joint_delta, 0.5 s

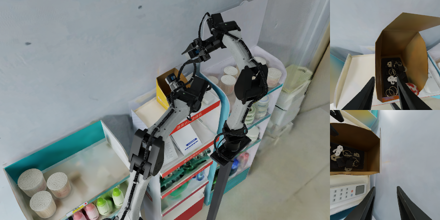R joints -26 84 97 -75 -46 -113, 328 -330 332, 60 51 -61, 73 -5 68, 44. L joints -75 123 120 -48 -47 -51, 253 -173 247, 81 -23 -53, -20 -97 13, 45. Camera -357 443 1097, 50 -47 -73, -69 -73 0

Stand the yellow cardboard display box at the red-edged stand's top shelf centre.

R495500520444477479501 L494484516448472490500
